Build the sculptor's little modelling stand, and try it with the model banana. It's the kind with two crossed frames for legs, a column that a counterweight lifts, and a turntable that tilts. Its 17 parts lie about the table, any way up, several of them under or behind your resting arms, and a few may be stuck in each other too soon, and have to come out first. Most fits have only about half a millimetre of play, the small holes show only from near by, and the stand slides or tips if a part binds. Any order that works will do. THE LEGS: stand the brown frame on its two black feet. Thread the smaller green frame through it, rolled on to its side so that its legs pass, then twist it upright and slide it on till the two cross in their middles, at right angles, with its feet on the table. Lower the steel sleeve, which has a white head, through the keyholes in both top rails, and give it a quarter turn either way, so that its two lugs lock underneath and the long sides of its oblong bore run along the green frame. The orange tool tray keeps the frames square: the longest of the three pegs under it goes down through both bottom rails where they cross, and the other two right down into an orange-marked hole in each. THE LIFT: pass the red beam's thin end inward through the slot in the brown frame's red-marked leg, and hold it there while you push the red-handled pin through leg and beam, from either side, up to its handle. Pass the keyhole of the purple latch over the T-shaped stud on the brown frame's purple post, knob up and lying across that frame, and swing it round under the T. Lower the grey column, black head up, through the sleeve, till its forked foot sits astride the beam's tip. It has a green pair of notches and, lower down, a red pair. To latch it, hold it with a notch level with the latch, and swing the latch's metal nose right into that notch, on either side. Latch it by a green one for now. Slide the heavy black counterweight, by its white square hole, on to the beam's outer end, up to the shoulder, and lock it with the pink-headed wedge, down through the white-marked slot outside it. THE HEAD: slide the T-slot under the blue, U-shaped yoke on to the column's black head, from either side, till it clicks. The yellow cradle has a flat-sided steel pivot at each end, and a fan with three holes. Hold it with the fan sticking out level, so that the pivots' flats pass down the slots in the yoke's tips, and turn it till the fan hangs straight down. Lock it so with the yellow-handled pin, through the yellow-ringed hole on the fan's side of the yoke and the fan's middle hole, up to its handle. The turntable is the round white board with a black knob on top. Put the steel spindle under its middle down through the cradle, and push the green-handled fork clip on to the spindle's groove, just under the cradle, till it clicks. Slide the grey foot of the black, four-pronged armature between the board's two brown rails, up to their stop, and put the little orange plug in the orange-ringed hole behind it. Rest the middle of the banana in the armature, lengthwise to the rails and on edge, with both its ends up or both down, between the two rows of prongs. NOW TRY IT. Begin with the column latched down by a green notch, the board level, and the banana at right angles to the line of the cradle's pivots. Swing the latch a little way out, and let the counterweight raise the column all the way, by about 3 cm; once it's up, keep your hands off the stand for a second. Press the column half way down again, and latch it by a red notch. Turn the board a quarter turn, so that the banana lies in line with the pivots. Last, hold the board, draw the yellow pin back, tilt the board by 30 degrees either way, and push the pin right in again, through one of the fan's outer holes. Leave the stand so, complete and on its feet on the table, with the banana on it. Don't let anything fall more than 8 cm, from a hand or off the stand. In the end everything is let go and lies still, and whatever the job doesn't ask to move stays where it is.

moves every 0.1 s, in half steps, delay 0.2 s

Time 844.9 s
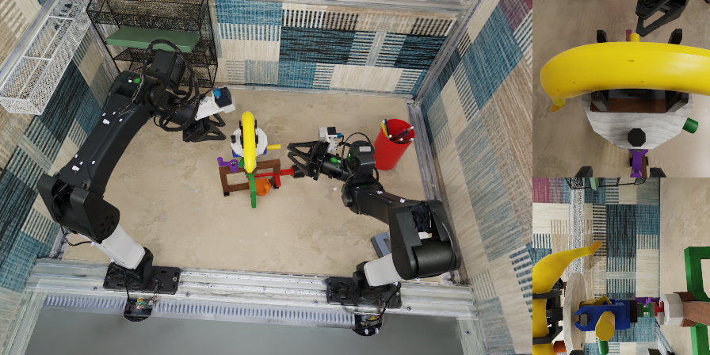C560 R520682376410505543504600498034 L478664375570570512511506401032

R489486491506494502500 L501494486492502497500
R491490493504496502500 L501498488494502498500
R491490493504496502500 L500500494
R491490493504496500500
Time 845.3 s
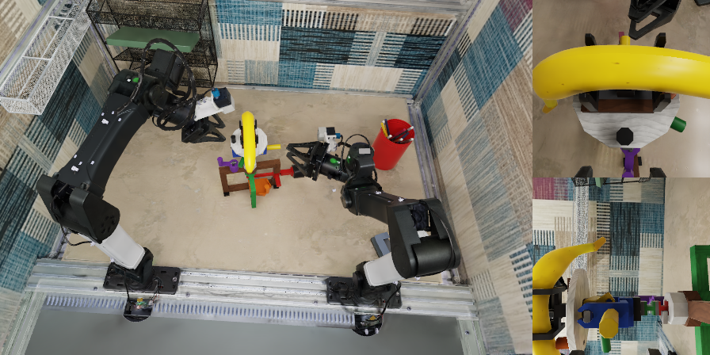C560 R519681375409503542503600500034 L478663373571570509510503401032

R496494494
R498494496
R500494498
R500494500
